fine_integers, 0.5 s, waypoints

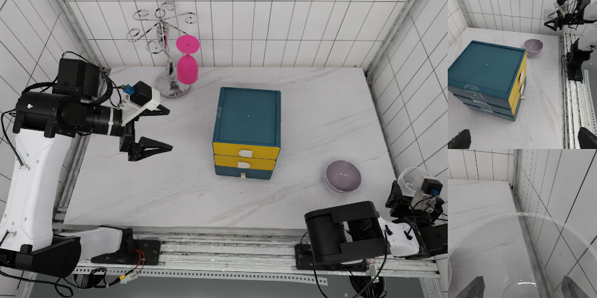R 176 -511 134, 94 -23 -25, -21 -97 12, 70. L 204 137 371, 16 -86 -49, -98 -19 1, 93. Camera -120 -13 870, 49 3 -87, 3 -100 -2
17577,-51091,13445,23174,-1353,17657,7005,20428,13696,37096,17426,-14374,10176,9312

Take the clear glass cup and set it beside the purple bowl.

15581,-51583,3767,23680,-2109,17843,6443,20444,13695,37076,17430,-14371,10169,9400
